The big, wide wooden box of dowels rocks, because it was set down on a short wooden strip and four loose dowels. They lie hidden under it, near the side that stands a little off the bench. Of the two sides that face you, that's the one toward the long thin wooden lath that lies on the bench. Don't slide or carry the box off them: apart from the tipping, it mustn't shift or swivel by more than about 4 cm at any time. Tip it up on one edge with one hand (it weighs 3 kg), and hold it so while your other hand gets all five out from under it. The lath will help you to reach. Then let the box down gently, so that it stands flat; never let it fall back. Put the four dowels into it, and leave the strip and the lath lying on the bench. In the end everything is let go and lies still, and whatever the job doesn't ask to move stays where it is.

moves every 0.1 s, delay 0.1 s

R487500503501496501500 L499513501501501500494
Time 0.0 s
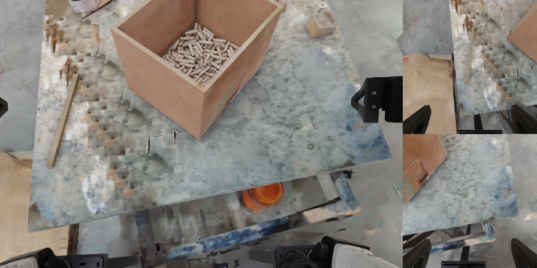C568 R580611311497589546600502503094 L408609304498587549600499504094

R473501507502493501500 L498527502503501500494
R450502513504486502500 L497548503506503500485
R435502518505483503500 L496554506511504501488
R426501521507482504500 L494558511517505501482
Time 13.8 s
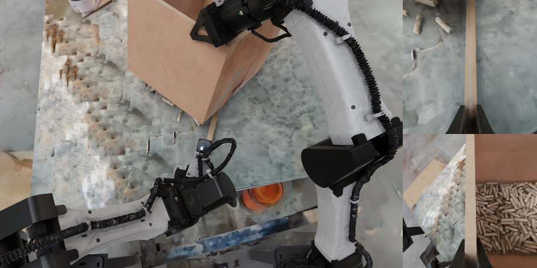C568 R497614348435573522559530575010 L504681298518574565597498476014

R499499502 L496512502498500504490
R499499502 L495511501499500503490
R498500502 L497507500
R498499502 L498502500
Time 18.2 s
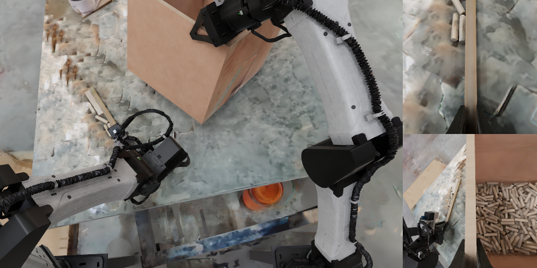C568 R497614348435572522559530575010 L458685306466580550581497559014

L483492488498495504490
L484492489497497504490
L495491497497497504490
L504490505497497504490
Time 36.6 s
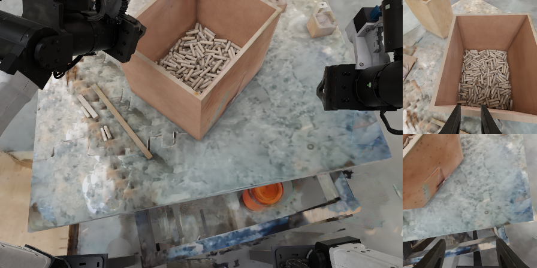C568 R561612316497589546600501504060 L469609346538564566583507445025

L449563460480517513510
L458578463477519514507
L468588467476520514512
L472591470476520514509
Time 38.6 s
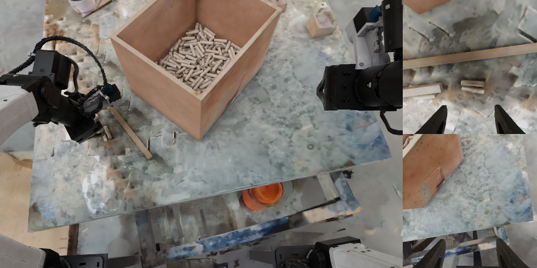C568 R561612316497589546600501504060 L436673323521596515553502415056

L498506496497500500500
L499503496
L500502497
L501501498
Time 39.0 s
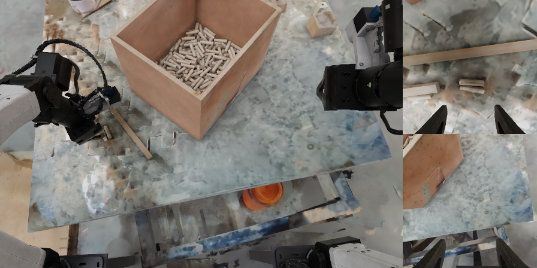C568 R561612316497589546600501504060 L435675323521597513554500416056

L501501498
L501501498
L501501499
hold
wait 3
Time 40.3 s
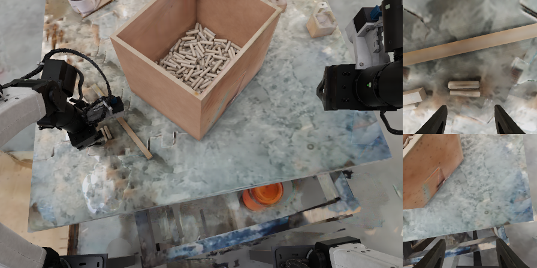C568 R561612316497589546600501504060 L435682320520598506545496411056

L501514509505505498500
L502506509505502498500
L503504507504501498500
L503502505502501498500
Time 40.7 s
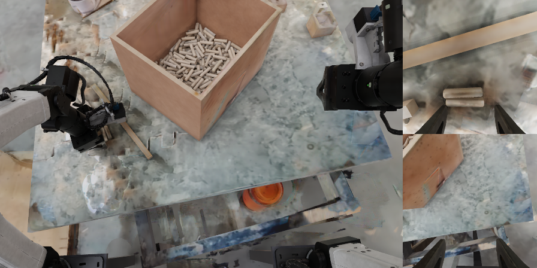C568 R561612316497589546600501504060 L434687320521598507540498409056

L503502504
L503502503
L503502503
L503502503
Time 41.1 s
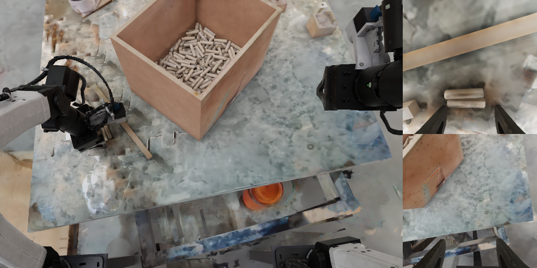C568 R561612316497589546600501504060 L434687321521597508540499408056

L502502501
L501502500
hold
L500502499
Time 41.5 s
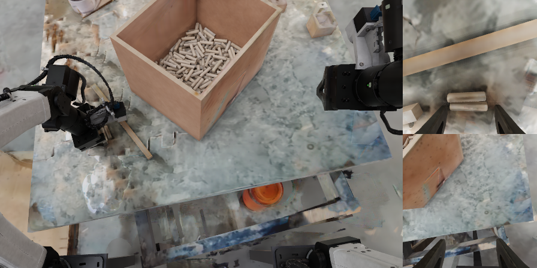C568 R561612316497589546600501504060 L435687322522597509540499408056

L500502498
L500502498
L500502498
L500502498
L500501498
L500502498
hold
L501501500500500500494
L502500500500500500494
L502500500500500500492
L502500499499500500495
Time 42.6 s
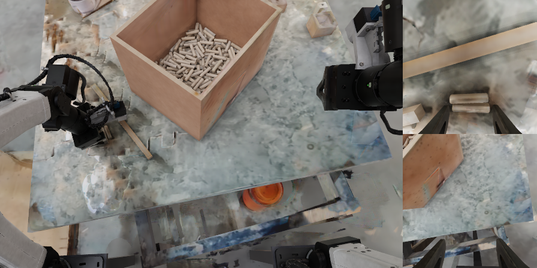C568 R561612316497589546600501504060 L435687323523597510540500408050

L501501499499500500491
L501501498499500501493
L501500498499500501489
L500500498499500501492
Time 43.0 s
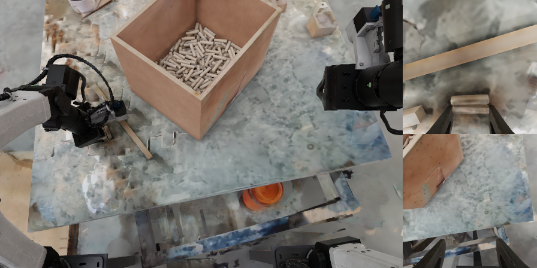C568 R561612316497589546600501504060 L436687323524597510539500408041

L500500497499499501493
L500500498499500501493
L500500497499500501493
L500500498
L499500498
L499500498
L499500498
L499500498
L499500498
L499500498
L499500498
L498500498
L499500498
L499485498500498500490
L499469498502496498490
L502442500505492494504
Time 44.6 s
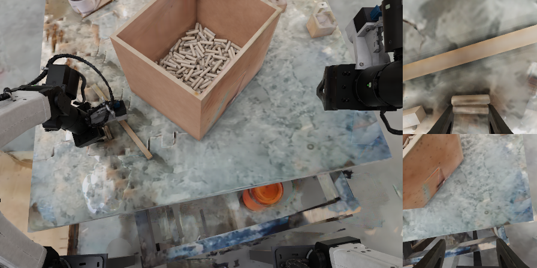C568 R561612316497589546600501504060 L436687323524597510540500408040

L506415504509490491500
L514392516516487488490
L521383525520485485490
L529387525519484483504
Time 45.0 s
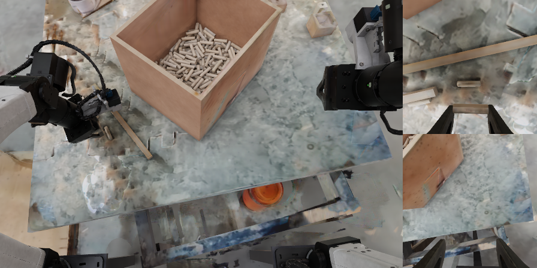C568 R561612316497589546600501504060 L437669323527595516547502412040

L535394521516484482500
L541397521516484481490
L543394521517484481490
L548396525519483481504
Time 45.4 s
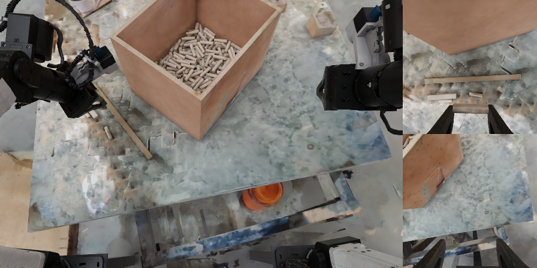C568 R561612316497589546600501504060 L446645331535588532561505421040

L552397528521483480500
L561414534520483482500
L565428543520482483490
L570449554519483485490
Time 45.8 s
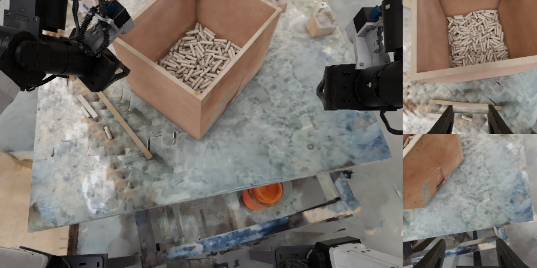C568 R561612316497589546600501504060 L464623338543577547570504429040

L571464559518483486504
L570467561518483487500
L571462561520483486490
L570456560522484485490
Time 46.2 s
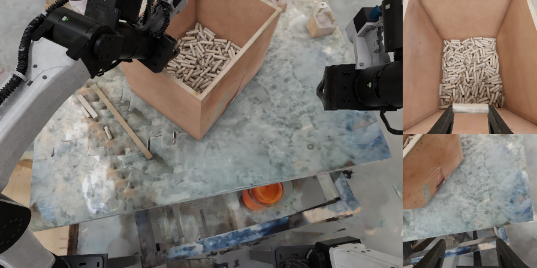C568 R561612316497589546600501504060 L489626351542573554577502436040

L568456558522485485504
L553474553520487486500
L539493548517489488490
L521512536511491493490
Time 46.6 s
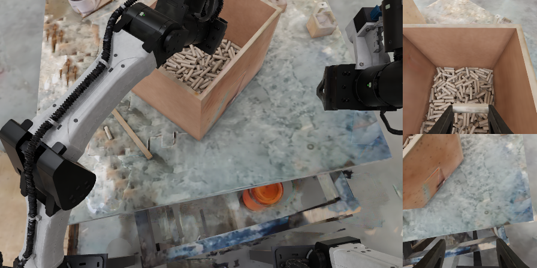C568 R561612316497589546600501504060 L511629366542565564582503443040

L515515532509493495504
L509513524506495497500
L506513517503496498490
L504515513500496500490
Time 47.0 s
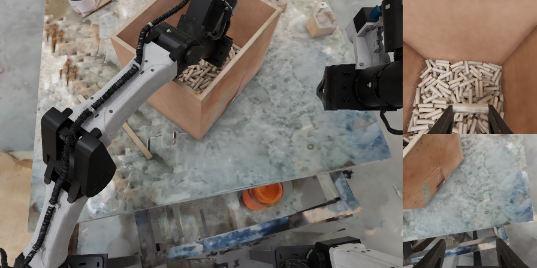C568 R561612316497589546600501504060 L514649370536571561584503446040

L503520512498497502504
L502520510497497502500
L500520507497497503490
L500512506498497502490
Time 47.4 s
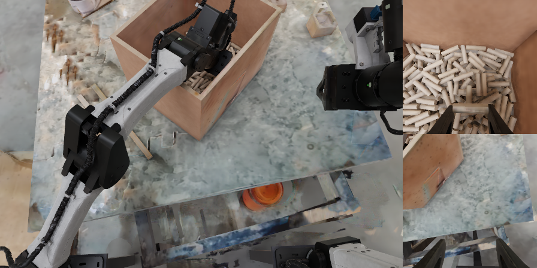C568 R561612316497589546600501504060 L514666371531579553584503446040

L501504508499497501504
L501493510502497500500
L501488509503498499490
L501484507504498499490
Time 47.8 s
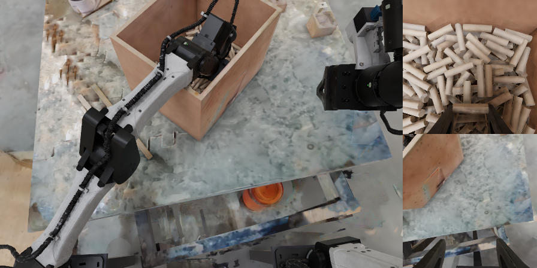C568 R561612316497589546600501504060 L514675370527584548584504447040

L501484507504498498504
L502484508505498498500
L502483508505498498490
L502483508505498498490
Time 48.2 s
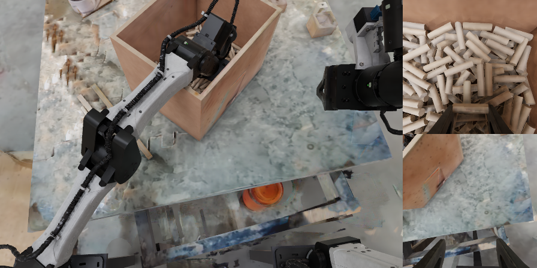C568 R561612316497589546600501504060 L514675370526584547584504446040

L502483508505498498504
L501484508505498498500
L501486507505498498490
L501488506504499498490
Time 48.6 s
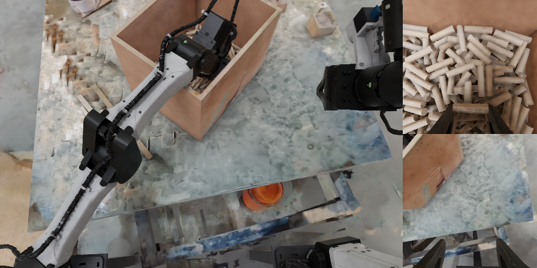C568 R561612316497589546600501504060 L514674371526584548585504447040

L502489505504499498504
L502489505503499498500
L503490503503500498490
L502490503
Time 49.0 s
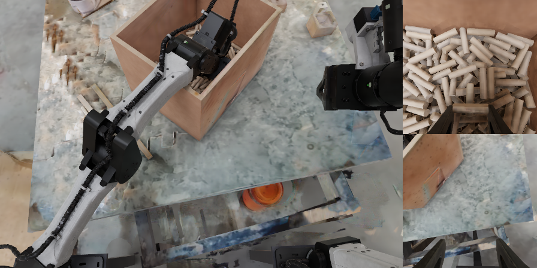C568 R561612316497589546600501504060 L514673371526583550585505448040

L502492502502500499504
L501491501
L501492500501500499490
L500492501
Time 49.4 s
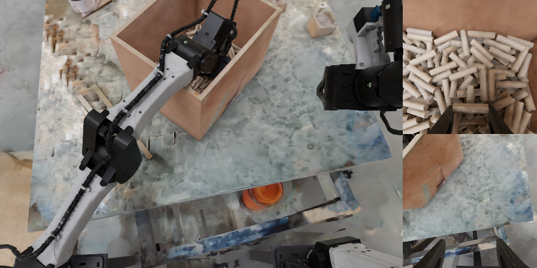C568 R561612316497589546600501504060 L514673372526582550586505449040

L500492501501500499504
L501492500
L501492500501500499490
L501492500
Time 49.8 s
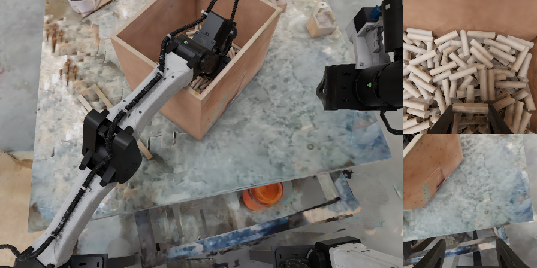C568 R561612316497589546600501504060 L514673372526582550586505449040

L500493501501500499504
L501492500
L501493500501500499490
L501495500
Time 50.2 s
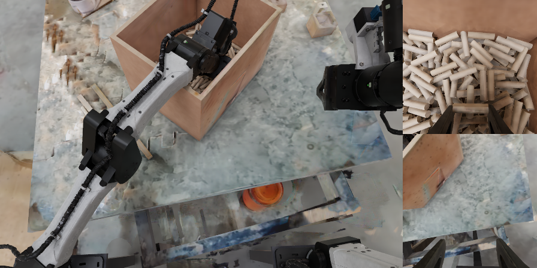C568 R561612316497589546600501504060 L514672372526582551586505449040

L500499500500500500504
L500503500
L500505500499501500490
L499506499
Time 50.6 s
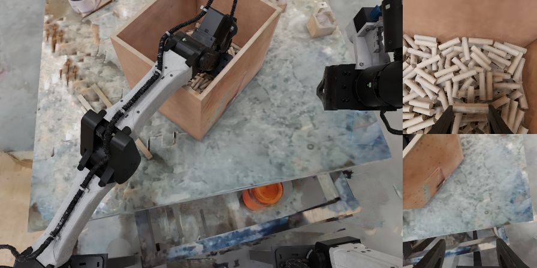C568 R561612316497589546600501504060 L514669372527581552586504449040

L499511497498501501504
L500511497
L501505498499501501490
L501498501
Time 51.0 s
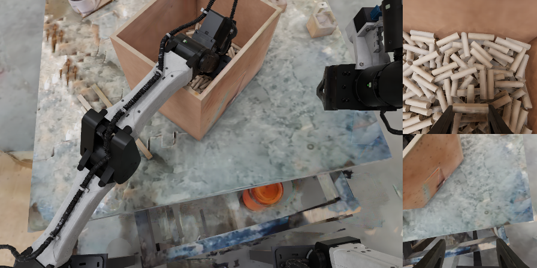C568 R561612316497589546600501504060 L514672372526582551586504449040

L501498501501500500504
hold
L500502500500500500490
hold
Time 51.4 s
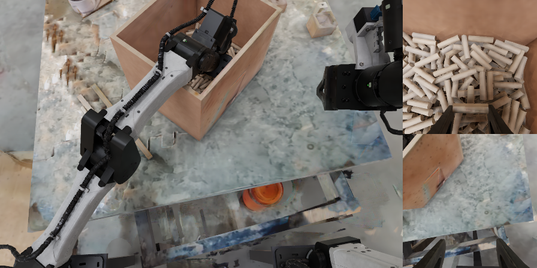C568 R561612316497589546600501504060 L514671372527581551586504449040

L500502500500500500504
L500502499
L500502499499500500490
hold
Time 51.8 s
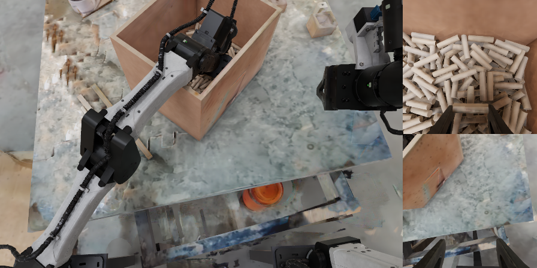C568 R561612316497589546600501504060 L514672372527582551586504449040

L500498500500500500504
L500498500
L500497500500500500517
L500496500500500500517
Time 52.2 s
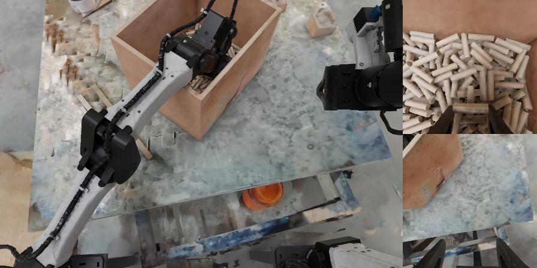C568 R561612316497589546600501504060 L514672372527582551586504449042

L500487500501500499511
L499484499502500499500
L499476498504500498500
L499463499507500496500
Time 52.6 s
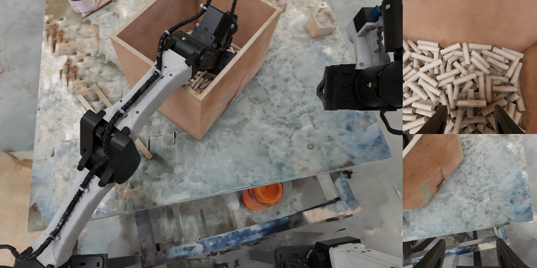C568 R561612316497589546600501504060 L514668373528580553586504449055

L502441503513500491500
L505426508519500488500
L507420509521500487500
L508420510522500486500
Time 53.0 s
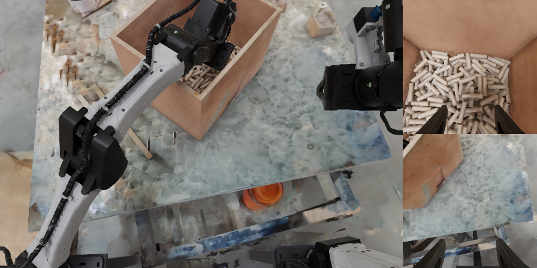C568 R561612316497589546600501504060 L514652372533573560586503449055

L503424504519500489500
L498429497515500492500
L487434486509499495500
L478436477505498498500
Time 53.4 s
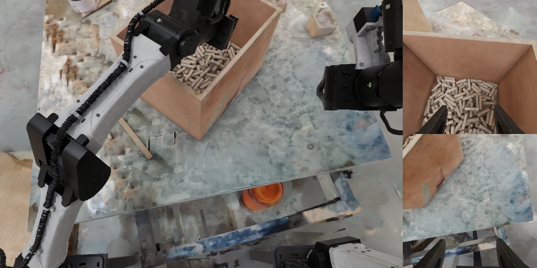C568 R561612316497589546600501504060 L514628372541557571586502450055

L459452466499495500500
L442470460493492501500
L429491457489489502500
L421501462487486501500
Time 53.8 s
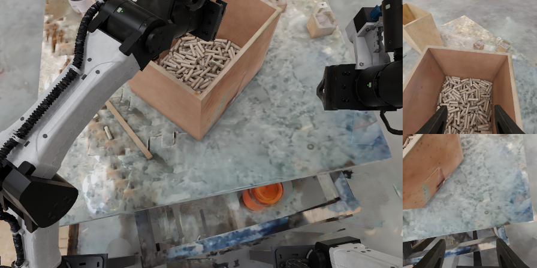C568 R561612316497589546600501504060 L504609361541554573587500451055

L419510464486484501500
L423512463485485501500
L426520461483484501500
L427527459481482500500
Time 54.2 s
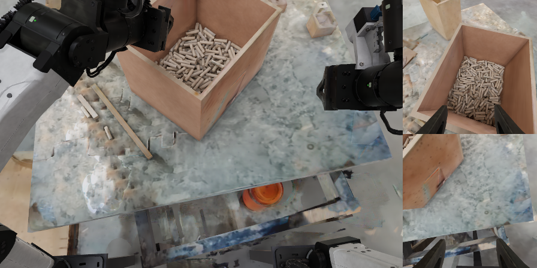C568 R561612316497589546600501504060 L478606349530562573594496465055

L433547460477479500494
L439563462474476500494
L451580468471474500491
L459589472470472500494
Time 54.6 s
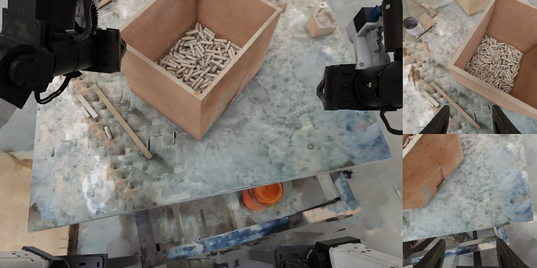C568 R561612316497589546600501504060 L458614337517574565598491485049

L463592475471470500491
L464591477472468501493
L464592479473468501488
L465596480472469502491
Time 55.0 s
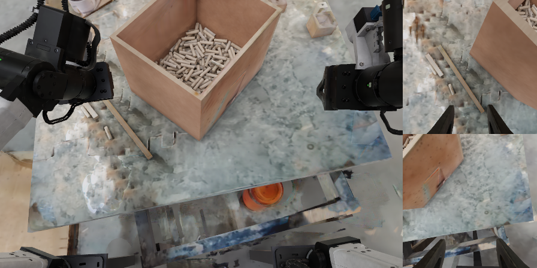C568 R561612316497589546600501504060 L448637330504588547598488514037

L471593482475473503495
L477585485479477503500
L484569490486483502500
L487559493489486502500
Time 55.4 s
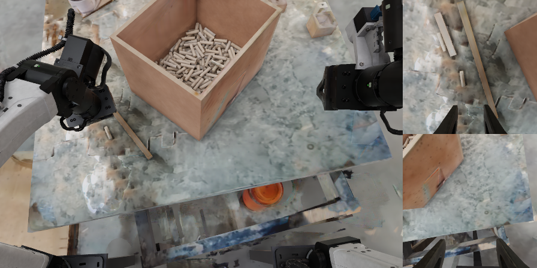C568 R561612316497589546600501504060 L441661325495597525592495539031

L490546495492490502500
L492538495493492502500
L492530493493495503500
L492526491493496503500
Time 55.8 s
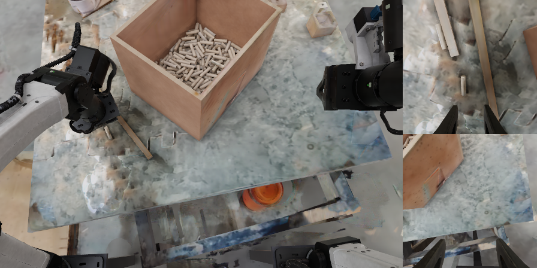C568 R561612316497589546600501504060 L441670326494597522589495546031

L491524489493497503500
L491524488492497503500
L491524487492497504500
L491523487492497504500
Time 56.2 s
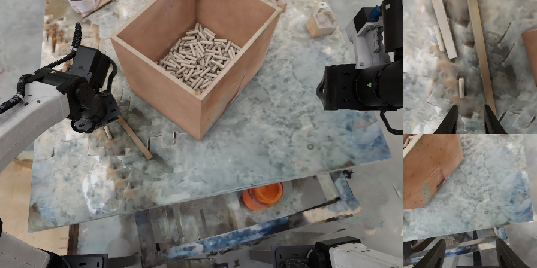C568 R561612316497589546600501504060 L441671326494597522588495546031

L491520488493497503500
L493512492495498503500
L495503497
L498500499
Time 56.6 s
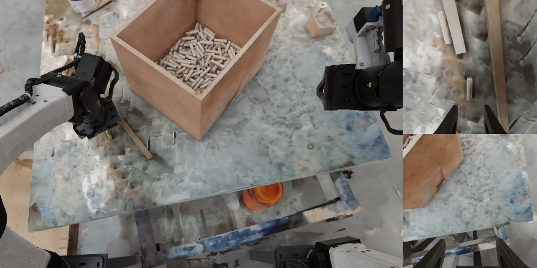C568 R561612316497589546600501504060 L439676324491598516587500549031

hold
hold
hold
hold
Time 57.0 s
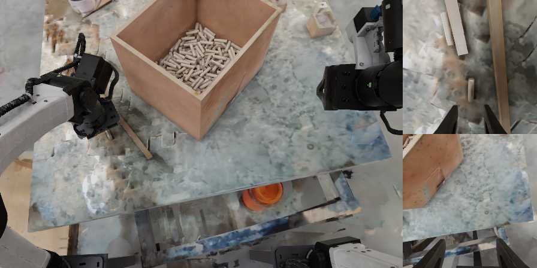C568 R561612316497589546600501504060 L438676324490598516587501549031

hold
L501509500
L502519499
L502528499500500499500
L502532499
L503526501
L503518504504500499500
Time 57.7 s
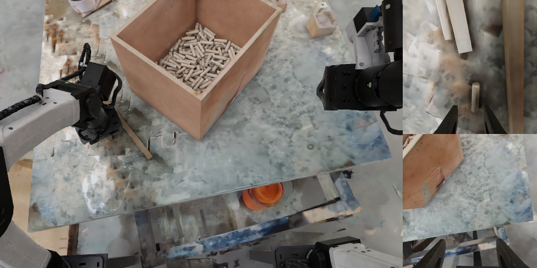C568 R561612316497589546600501504060 L438684322489599512587503549031

L504510505504500499500
L503506504503500499500
L503504503
L503503501
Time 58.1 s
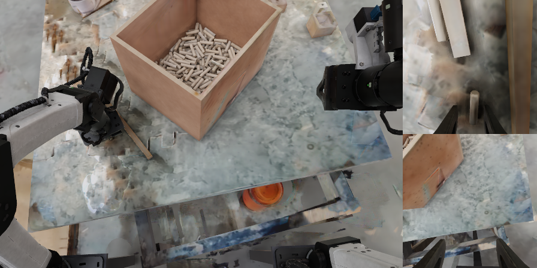C568 R561612316497589546600501504060 L438687323490598514587502550031

L503503501
L502503501
L501503500
L501503499
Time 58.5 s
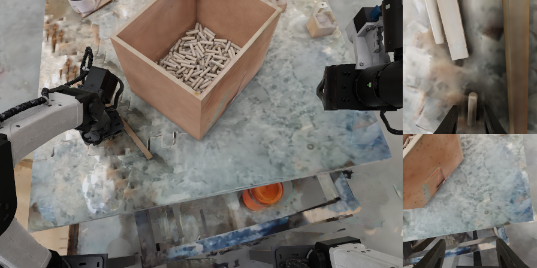C568 R561612316497589546600501504060 L438687323490598515587501550031

L501502499
L500502498
L500502498
L500502498
L500502498
L500502498
L500502498
L500502498
L500501499500500500484
L500500499500500500484
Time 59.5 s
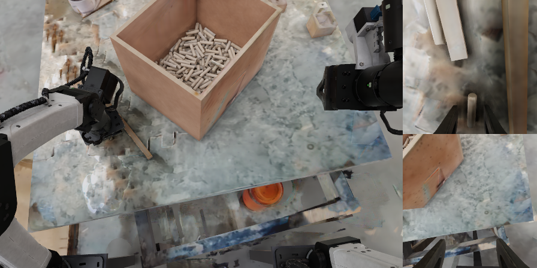C568 R561612316497589546600501504060 L438687324490598516587501550027

L500501498499500500486
L501501498499500499494
L501501498499500499488
L501500498499500499491
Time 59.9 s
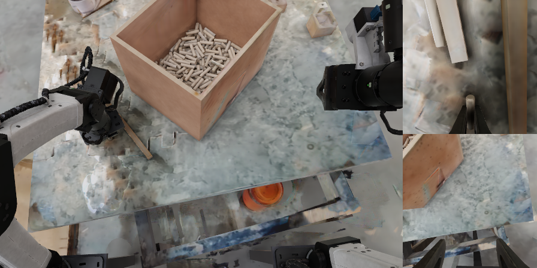C568 R561612316497589546600501504060 L438687324489598517587501550009

L502485498501503499493
L502470498504506499493
L504443500509512499493
L506416504514517499493
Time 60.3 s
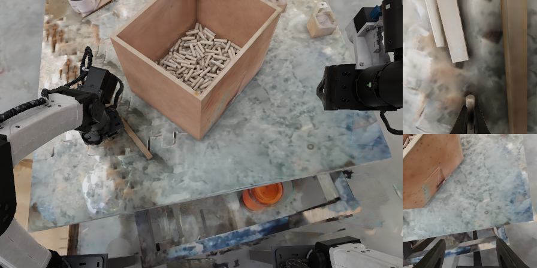C568 R561612316497589546600501504060 L438686324489598517587501549008

L513398509519522500493
L520394514521526500493
L527396517522529501493
L529400516522529502493
